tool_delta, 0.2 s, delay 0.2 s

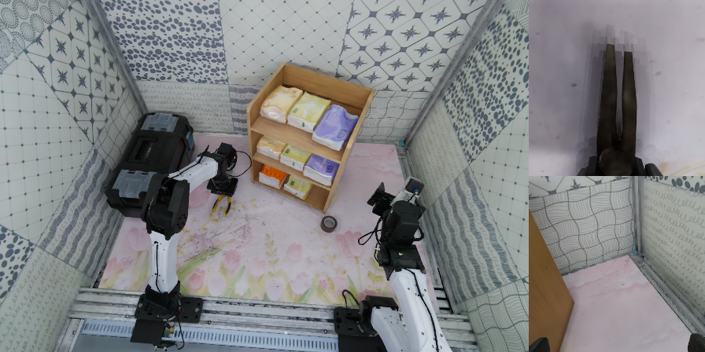R 390 703 430, 39 23 89, 90 9 -42, 91. L -148 932 566, 5 99 13, 97 -2 -25, 36. Camera 959, 0 82 57, 100 0 0

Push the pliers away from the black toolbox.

R500500500 L500498517503502499478
